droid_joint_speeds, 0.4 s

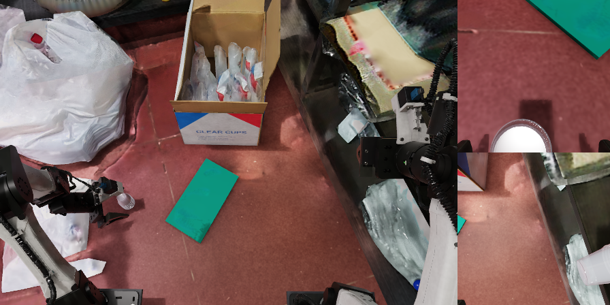R joints -13 76 99 -83 -6 -12, 272 -324 467, 50 0 -87, 1 -100 1, 94. L joints 28 134 53 -26 49 105, 282 285 52, 19 -75 -63, -95 -30 7, 85. Camera 17 -36 1055, 39 1 -92, 1 -100 0

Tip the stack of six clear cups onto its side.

[0.00, 0.00, 0.00, 0.00, 0.00, 0.00, 0.00, -0.01, 0.20, 0.06, 0.09, 0.09, 0.03, 0.10]
